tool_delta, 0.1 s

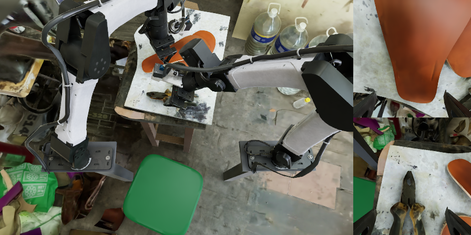R -33 654 328, -67 73 12, 12 -5 99, 92. L -66 653 481, -3 100 -3, 48 -1 -88, 92. Camera 716, -1 94 34, 100 1 0

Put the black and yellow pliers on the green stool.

R489497508500496503491 L506502507499499498500
